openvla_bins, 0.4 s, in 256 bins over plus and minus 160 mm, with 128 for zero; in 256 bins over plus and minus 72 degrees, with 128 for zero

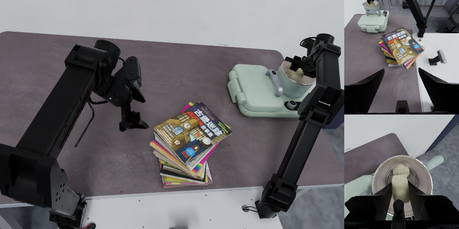R 540 -185 1171, 5 11 99, 92 38 -9, 33. L -79 -5 738, 56 44 70, 15 78 -61, 88. Camera 839, 18 -61 -77

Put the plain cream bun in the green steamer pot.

125 138 140 125 127 129 91 128 128 128 128 128 128 255
